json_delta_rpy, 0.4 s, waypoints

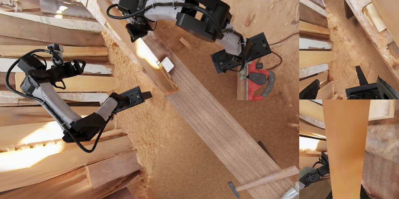R 254 92 109, -14 69 -71, 21 -68 -70, 21. L 230 368 236, 35 -7 -93, -22 -98 -1, 91. Camera -65 -190 898, 3 38 -93, -35 -86 -36

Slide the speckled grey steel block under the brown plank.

{"right": {"position": {"x": -17.3, "y": 4.5, "z": -10.3}, "rotation": {"roll": 1.6, "pitch": 1.7, "yaw": 3.5}, "grip": 0.00}, "left": {"position": {"x": 1.0, "y": -2.0, "z": 4.2}, "rotation": {"roll": -1.3, "pitch": -1.1, "yaw": -1.2}}}
